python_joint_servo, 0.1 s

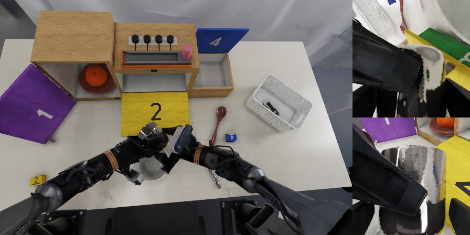R joints 36 92 -29 -48 -37 42, 248 -9 130, 37 79 -49, 82 -52 -22, 81. L joints -36 92 -26 34 -41 105, 257 9 136, 46 -79 -40, 28 56 -78, 66. Camera 150 -6 707, 29 -10 -95, -5 -99 9
right.servo_j([0.630, 1.609, -0.510, -0.844, -0.640, 0.736])
right.gripper.move(0.081)
left.servo_j([-0.630, 1.598, -0.447, 0.592, -0.723, 1.824])
left.gripper.move(0.066)

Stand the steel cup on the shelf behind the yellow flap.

right.servo_j([0.628, 1.599, -0.508, -0.856, -0.632, 0.748])
right.gripper.move(0.082)
left.servo_j([-0.631, 1.585, -0.452, 0.598, -0.707, 1.814])
left.gripper.move(0.025)
